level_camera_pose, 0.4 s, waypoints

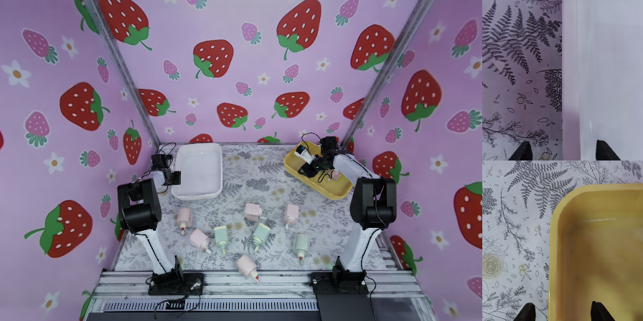R 302 776 589, -37 83 41, 71 -3 71, 43. L -352 842 578, -3 84 54, 100 -1 6, 48. Camera 889, 0 77 64, 100 1 0
R576694397463583541571497571043 L412711394497584554600499506048

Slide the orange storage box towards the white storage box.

R574694396459583539569500573043 L413709394499583556600499504050
